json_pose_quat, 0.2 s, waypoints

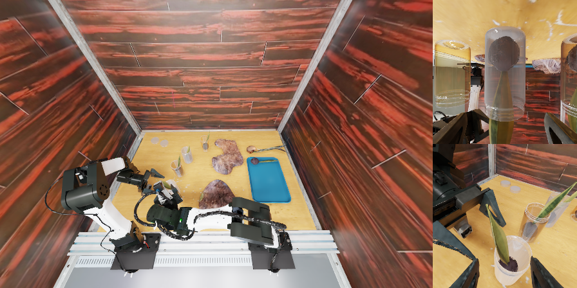R 197 179 160, 83 45 -34, 50 -86 8, 56. L 244 241 110, -7 -90 -42, 100 -8 0, 83. Camera -46 -66 797, 64 0 -77, -1 -100 -1
{"right": {"position": [0.197, 0.179, 0.160], "rotation": [0.116, -0.784, -0.238, -0.562], "gripper": 0.056}, "left": {"position": [0.244, 0.241, 0.110], "rotation": [0.363, 0.619, 0.573, -0.395], "gripper": 0.083}}

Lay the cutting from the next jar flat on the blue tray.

{"right": {"position": [0.200, 0.180, 0.167], "rotation": [0.118, -0.778, -0.225, -0.575], "gripper": 0.057}, "left": {"gripper": 0.084}}
